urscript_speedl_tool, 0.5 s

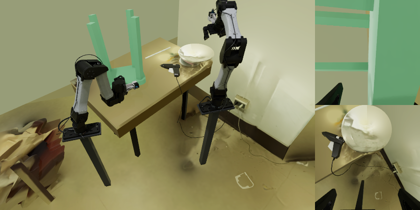R 309 606 1147, -9 87 48, 98 -2 22, 95. L -270 847 1049, -8 16 98, 7 99 -15, 73. Camera 1610, -3 72 70, 100 4 0

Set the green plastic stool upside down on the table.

speedl(in_tool([0.000, 0.000, 0.000, 0.00, 0.00, 0.00]), a=5) # right
rq_move(0) # right
speedl(in_tool([0.003, 0.012, -0.016, -0.34, 0.00, -0.06]), a=5) # left
rq_move(0) # left
